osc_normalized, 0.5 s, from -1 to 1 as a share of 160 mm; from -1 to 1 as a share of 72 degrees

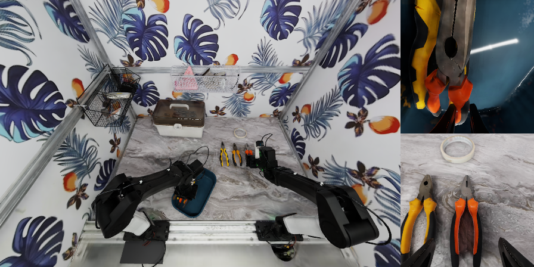R 355 -256 63, 72 1 -69, 1 -100 0, 76. L 138 121 38, -17 -5 -98, -22 -97 9, 15. Camera -53 60 802, 62 0 -78, 0 -100 0

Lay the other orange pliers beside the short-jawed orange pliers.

[-0.070, 0.094, 0.035, 0.001, -0.014, 0.041, -0.64, -0.007, 0.048, 0.015, 0.096, -0.026, 0.026, 1.00]
